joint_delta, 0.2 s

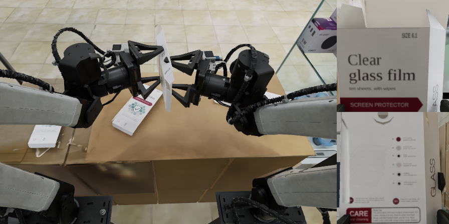R joints 18 76 21 54 -50 90, 273 -17 208, 38 92 -1, -2 0 -100, 85. L joints -19 84 26 56 45 -90, 309 9 207, 44 -90 -1, 2 -1 100, 93. Camera -82 4 550, 58 -3 -82, -4 -100 2

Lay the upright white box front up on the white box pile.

R500500500500500500495 L490503498513474495501
